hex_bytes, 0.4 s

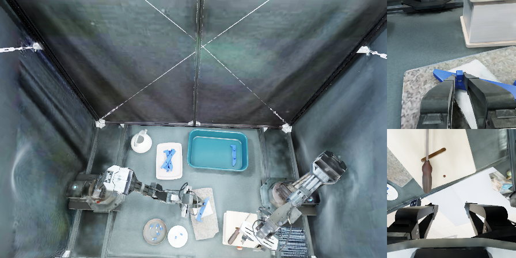R 258 1056 -23, -18 93 -32, 87 0 -50, 45. L 75 1211 167, 93 34 -11, -12 0 -99, 8. Camera 1258, 2 89 45, 100 -2 0

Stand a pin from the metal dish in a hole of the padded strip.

8008008008008008003FF80D8027FD7F5804810B43
